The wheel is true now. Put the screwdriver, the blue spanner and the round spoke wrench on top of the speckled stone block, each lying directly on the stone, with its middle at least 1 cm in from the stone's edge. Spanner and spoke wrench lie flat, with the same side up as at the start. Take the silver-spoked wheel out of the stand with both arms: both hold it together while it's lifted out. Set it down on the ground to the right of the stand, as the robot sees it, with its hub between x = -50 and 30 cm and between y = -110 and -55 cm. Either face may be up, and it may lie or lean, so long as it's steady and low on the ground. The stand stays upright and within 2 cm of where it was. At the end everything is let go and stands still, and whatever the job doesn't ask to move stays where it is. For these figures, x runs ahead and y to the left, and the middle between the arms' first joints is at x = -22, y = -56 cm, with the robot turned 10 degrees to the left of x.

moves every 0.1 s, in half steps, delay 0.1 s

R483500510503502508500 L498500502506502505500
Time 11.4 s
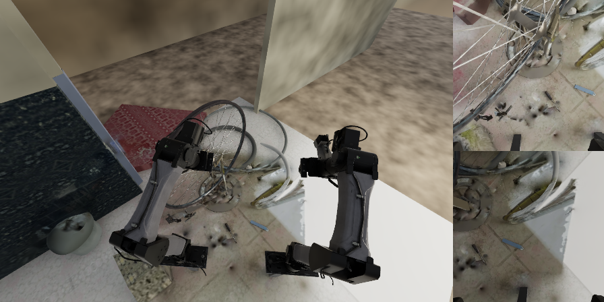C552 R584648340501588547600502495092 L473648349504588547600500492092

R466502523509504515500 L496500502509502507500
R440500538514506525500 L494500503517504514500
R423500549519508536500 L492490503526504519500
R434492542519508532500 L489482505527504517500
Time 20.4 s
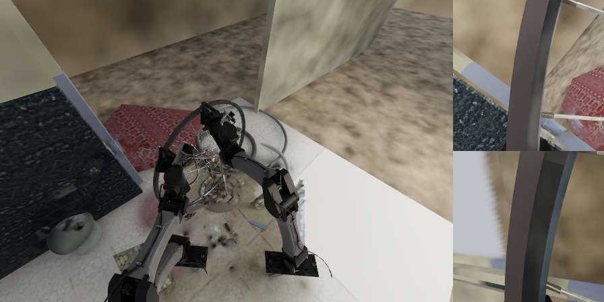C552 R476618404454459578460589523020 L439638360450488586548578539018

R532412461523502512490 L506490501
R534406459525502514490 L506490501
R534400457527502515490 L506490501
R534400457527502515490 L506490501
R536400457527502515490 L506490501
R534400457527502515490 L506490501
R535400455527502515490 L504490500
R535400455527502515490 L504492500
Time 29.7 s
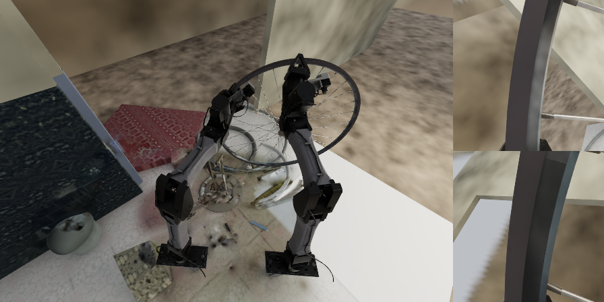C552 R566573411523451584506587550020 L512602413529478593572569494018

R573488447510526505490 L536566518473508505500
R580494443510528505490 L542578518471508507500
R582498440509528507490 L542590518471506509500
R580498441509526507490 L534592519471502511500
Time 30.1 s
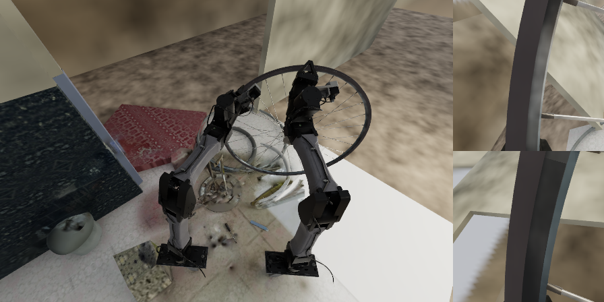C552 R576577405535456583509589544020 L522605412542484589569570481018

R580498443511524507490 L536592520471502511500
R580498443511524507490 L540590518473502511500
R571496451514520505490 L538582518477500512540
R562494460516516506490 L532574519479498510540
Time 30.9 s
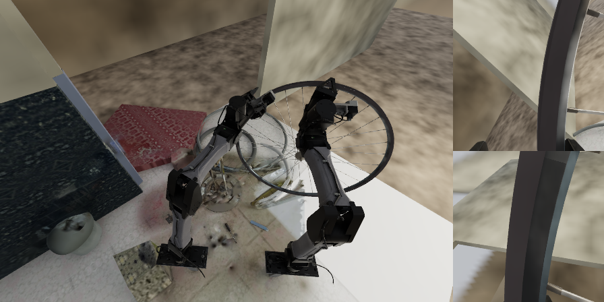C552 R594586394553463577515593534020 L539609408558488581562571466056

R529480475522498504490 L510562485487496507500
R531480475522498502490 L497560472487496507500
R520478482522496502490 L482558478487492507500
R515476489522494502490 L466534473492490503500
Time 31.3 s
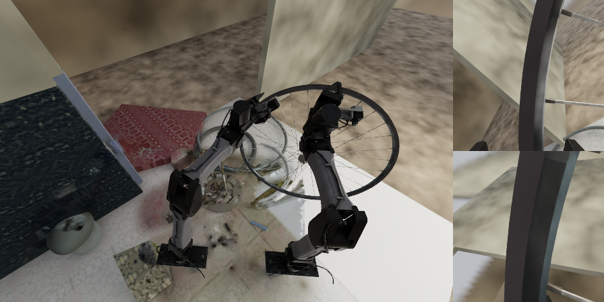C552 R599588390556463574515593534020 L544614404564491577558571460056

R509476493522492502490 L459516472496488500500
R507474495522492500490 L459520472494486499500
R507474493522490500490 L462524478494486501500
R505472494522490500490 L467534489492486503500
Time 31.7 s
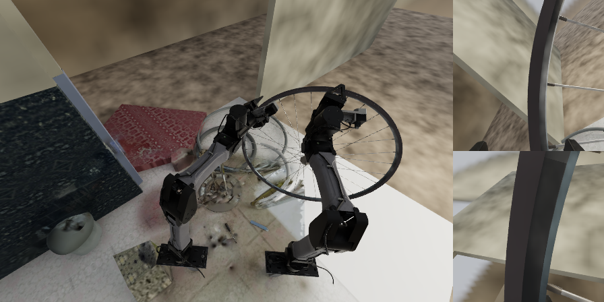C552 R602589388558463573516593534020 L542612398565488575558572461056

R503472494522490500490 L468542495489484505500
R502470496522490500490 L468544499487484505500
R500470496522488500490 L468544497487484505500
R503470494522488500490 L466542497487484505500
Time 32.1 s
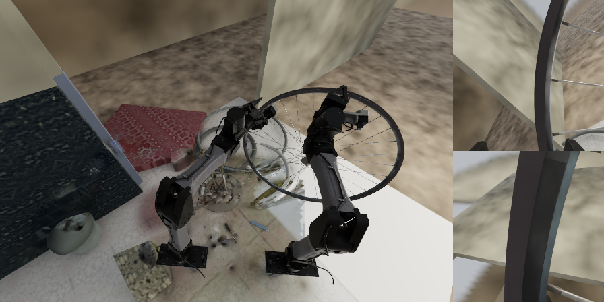C552 R604590388559463572517593534020 L540612395566487574558572461056

R503472494522488500490 L466540497487484505500
R500470496522488500490 L470540501487484505500
R496470500522488500490 L473542505487482505500
R494468501522488500490 L475544512487482505500
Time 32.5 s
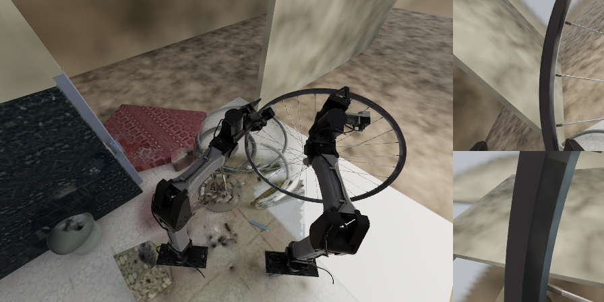C552 R605590387559463572517593534020 L539611393566487573558572461056

R492468501522488500490 L477548514485482505500
R492468501522488500490 L475548514485482505500
R492468501522488500490 L475548514485482505500
R492468501522488500490 L475548514485482505500
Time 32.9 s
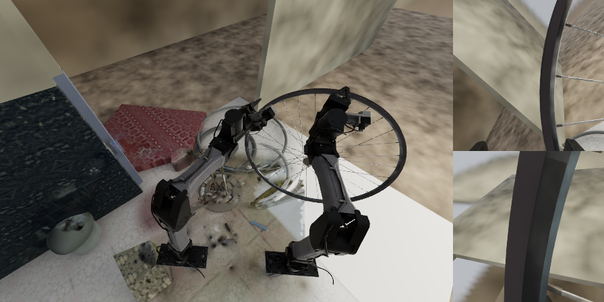C552 R606590387559463572517593534020 L539611392567486573558572461056

R492468501522488500490 L475546514485482505500
R492468499522488500490 L475544514485482505500
R494470499522492500490 L475544514485482505500
R496470496520496500490 L475544514485482505500
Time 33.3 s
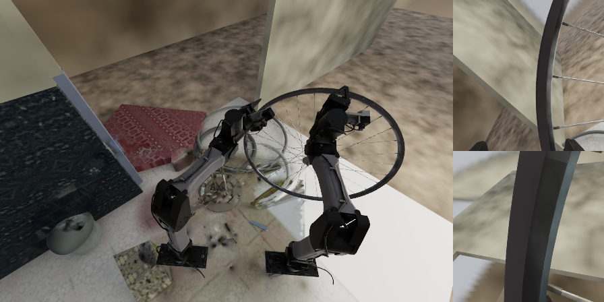C552 R605590387556462574515592536020 L539611392567486573558572461056

R501470494518500500490 L475544514485482505500
R503472492518500500490 L475544514485482505500
R503472492518502500490 L477540514487484505500
R503472492518502500490 L481530514490484503500
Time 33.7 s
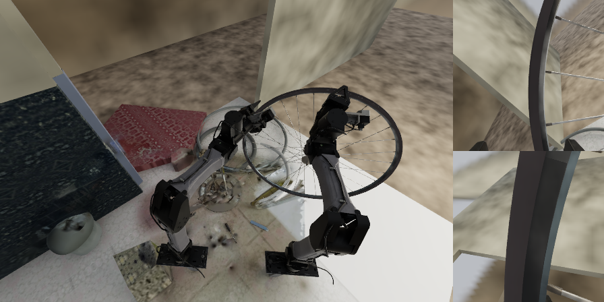C552 R604590388555462574514592537020 L538614392566488574557572461056

R503472492518502500490 L485522515490486503500
R503472492518502500490 L485518513492488501500
R503472492518502500490 L487518511492488501500
R503472492518502500490 L487516511492490501500
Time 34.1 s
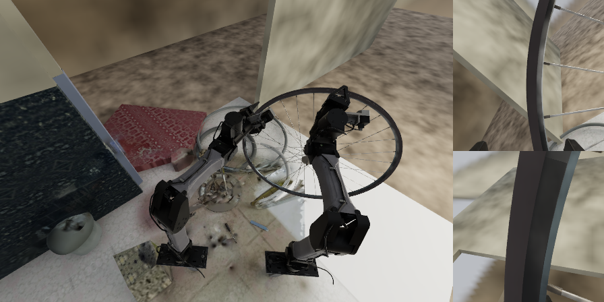C552 R604590388555462575514592537020 L538615392565489575557572461056

R503472492518502500490 L487516511492490501500
R503470492518502500490 L487516511494490501500
R503470492518502498490 L487516511494490501500
R503470490518502498490 L487516511494490501500
R503470490518502498490 L487516511494490501500
R503470490518502498490 L487514511494490501500
R503470490518502498490 L489514509494492501500
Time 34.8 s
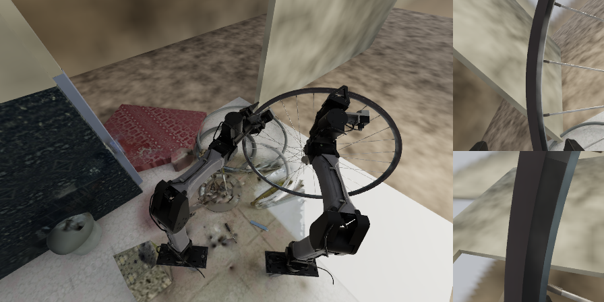C552 R604590388555462575513592537020 L537616393564490576558572461056

R503470490518502498490 L491510507494494501500
R503470490518502498490 L493508505496494502500
R503468490518502498490 L493506505496496500500
R501464486518502498490 L494504503
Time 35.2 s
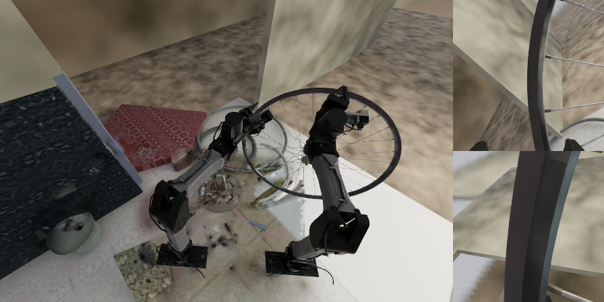C552 R604591389555463575513592536020 L537616393562491578558572461056

R500458480520502498490 L496504504
R501452474522502498490 L496504504
R501450474522502498490 L496504504
R501450472522502498490 L496504504
R513454465522504496490 L491524489494498503500
R526458458522506496490 L489544473491500509500
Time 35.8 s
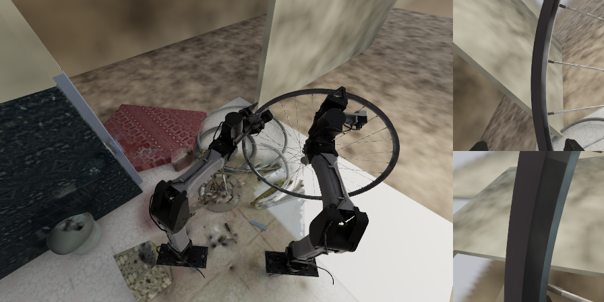C552 R604592390555464575513593535020 L537616393562491578558572461056

R541464450522506496490 L497568468487504515500
R548470444523506494490 L509578471486506517500
R546478442523504494490 L520586478486508521500
R544484436523504494490 L524598482484510525500
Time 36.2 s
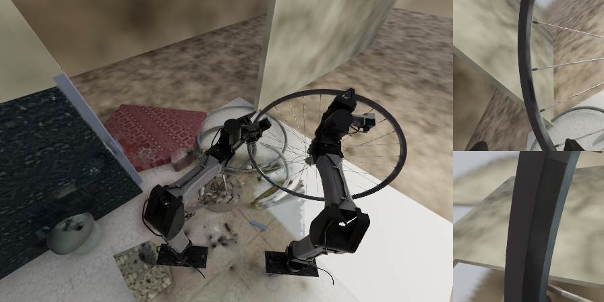C552 R613593387559463572514592536020 L535626388563500577554572456056

R543486430523502494490 L526600482483510527500
R544480422523500494490 L526598482486510525500
R543468412527500493490 L528602481486512525500
R540454403529500489490 L530606481485512527500
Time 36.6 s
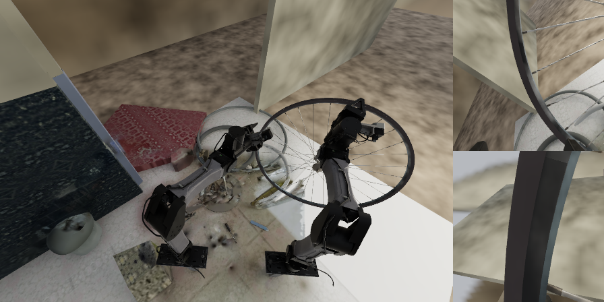C552 R624601385563467570514594532020 L538638386565512575546573449056

R534442401533500487490 L530608483483512527500
R528436400534500485490 L532614483483514527506
R526436402534500483490 L532624485481514528506
R523440404534498483490 L532636485479514530500
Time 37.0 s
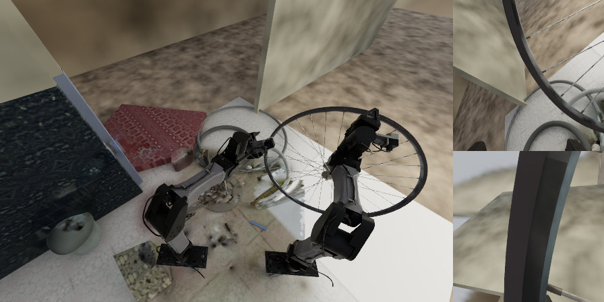C552 R638607377566469568513594530020 L540649382566523571536573442060

R523444406532498483490 L532640483477514530500
R521446408530500481490 L532640479479516530500
R519444409530500481490 L530636479479516528500
R517444411530500479490 L528636479479516528500
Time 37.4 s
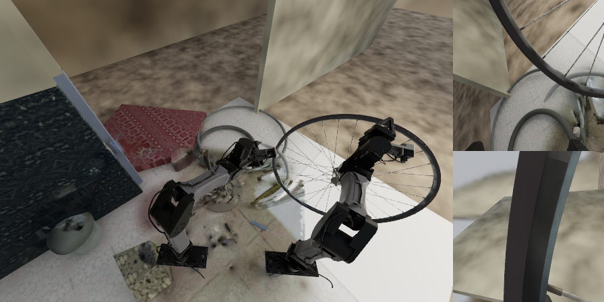C552 R650611369567469567513594531020 L544664379566536566526572435062

R519444411528500479490 L528636477479516528500
R518444413528502479490 L527634474479516528500
R520450418528502479490 L525636474479516528506
R521456424526502476490 L523636472477516528506
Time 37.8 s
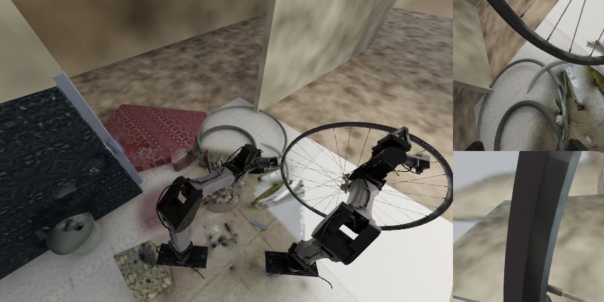C552 R658614361568469566513594531020 L546677376564547561517569430062

R525464428526502478490 L521638472477516526500
R531474433524502478490 L519638470477516526500
R536484435522504480490 L517636468479518526500
R538492435520504482490 L517636466477518526500
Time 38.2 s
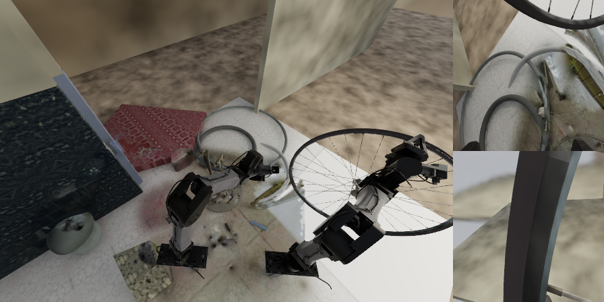C552 R666614352568466565516593533019 L549691374561558554507564424067

R538494435518506482490 L516636463477518526500
R537494433518506482490 L516636463477518526500
R534492435518506480490 L516630463479516526500
R534488435518508480490 L515624465480516524505
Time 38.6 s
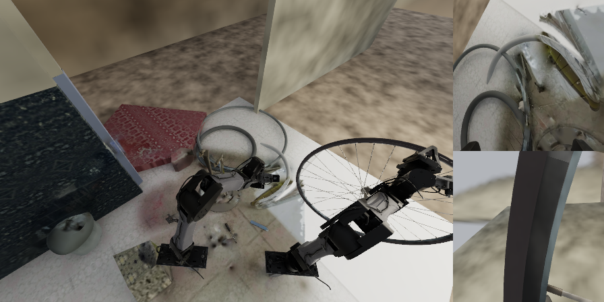C552 R678621344569467564515593532019 L551709369556569545495557418067

R533484433518508478490 L517618468482516522505
R533480433518510478490 L519612472482516520500
R533476433518510476490 L519610472482516520500
R533472433519512474490 L517612470482516520500
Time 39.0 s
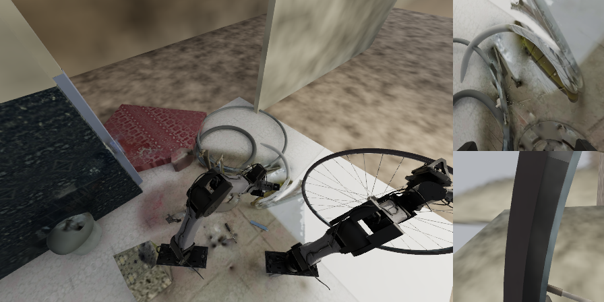C552 R688629337570468564514594531019 L552725365550578537486550414072

R535466433519512474490 L513614467482516520500
R535460433517512471490 L510618463482516520500
R534450435517512470490 L508620463480516520500
R530444435517514466490 L506618460480516520500
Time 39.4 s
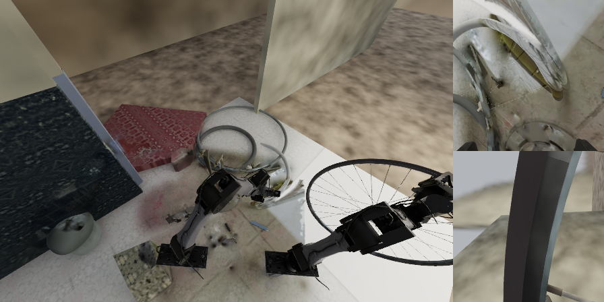C552 R697638329573471562513595530019 L553738361545584530478543412072

R530444437517514466490 L504618460480516520500
R528446436515516465490 L502618456480516520500
R530450439515516465490 L500620454480516520500
R532458441513514467490 L497622449480516520500
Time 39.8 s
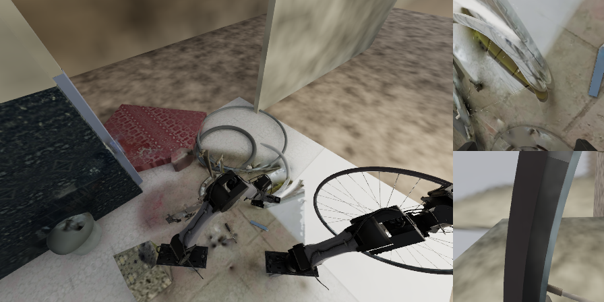C552 R706643322573469560516594530019 L555752358539589524472536411072

R532466445513514469490 L493624447478516522500
R531470447511514471490 L489624449478516522500
R524474456511510471490 L487624446478516520500
R522478464511508471490 L483624444478514520500
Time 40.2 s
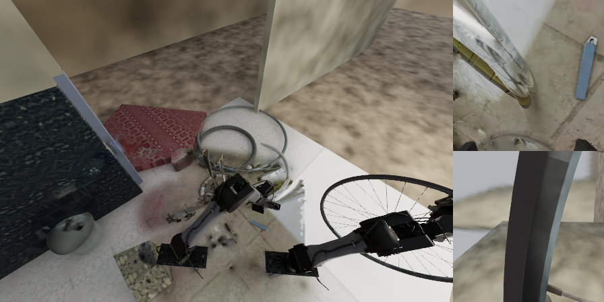C552 R714650317574468559518594529019 L556766354534592518465530411072

R519478472511506471490 L482624440478514522500
R510470479511504471490 L480624440478516522500
R502462484511502473490 L478624438478516520500
R497452486511500473490 L472624437478514520500
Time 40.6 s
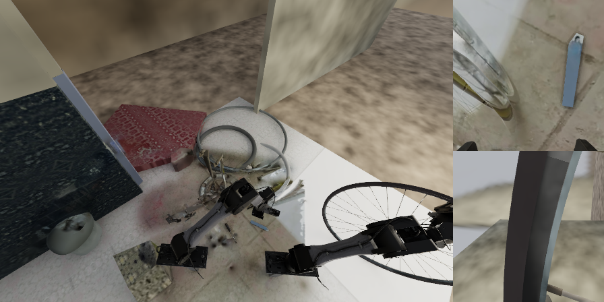C552 R720659315572468561517594529019 L557780350529595512460523411072

R497462488510504477490 L470624439478512520500
R497470486510508481490 L472618441480512520500
R498478484510512483490 L471608445480512518500
R500482482510514485490 L469594449482510516500
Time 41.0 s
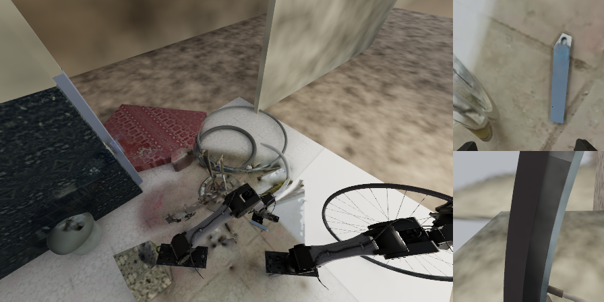C552 R720659316568467566516594530020 L557793346524597508456518412072

R502484480510516485490 L466578453483508514500
R504488478509518487490 L466570457483508512500
R506490478509518489490 L468568459485508513500
R508492479509518489490 L470568459485508513500
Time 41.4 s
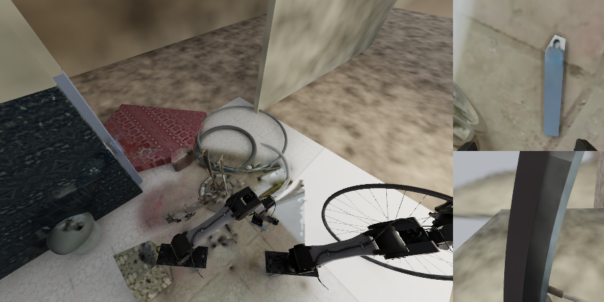C552 R720659316567467566516594531020 L557799344523597507455517412072

R508492479509518489490 L466566457485508513500
R508494479509518491490 L464566456483508512500
R508496479509518491490 L462564456483506512500
R508498479509518491490 L464564458485506513500
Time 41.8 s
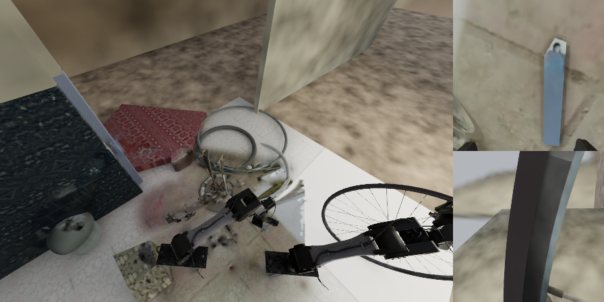C552 R720659316567467566516594531020 L558802344523597506454516413072

R508498479509518493490 L464560458485506513500
R508498479509518493490 L464554458485506513500
R508498479509518493490 L462550458485506513500
R508498479509518493490 L462546460485506513500
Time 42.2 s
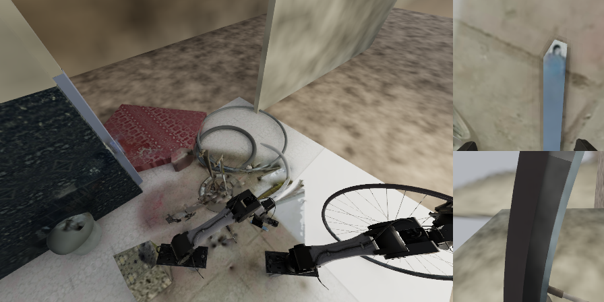C552 R720659316567467566516594531020 L558805344522597506454516413072

R508498479509518493490 L462546460485506513500
R508498477509518493490 L462546460485506513500
R508498477509518493490 L462546460485506513500
R508498477507518493490 L462546460485506513500
R506498480507516493490 L463542462485506511500
